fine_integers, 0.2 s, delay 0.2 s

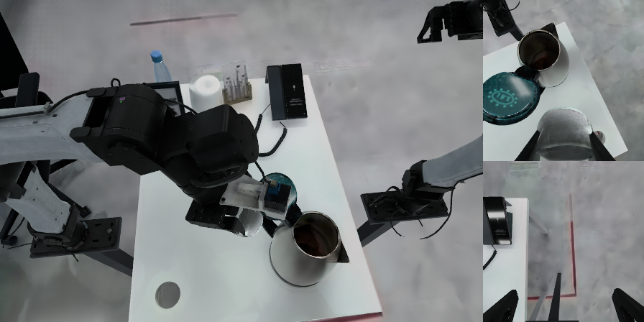R 278 -474 362, 49 0 -87, 0 -100 0, 95. L -85 16 322, -21 -46 -86, -91 41 0, 45. Camera -242 35 779, 50 -5 -86, -10 -99 0
27797,-47378,36221,-30386,-16,-7941,9460,-8453,1634,32230,14445,-22413,3945,4530

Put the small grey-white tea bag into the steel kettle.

27792,-47376,36225,-30386,-16,-7941,9460,-8950,-3519,32079,14227,-22155,4097,4048
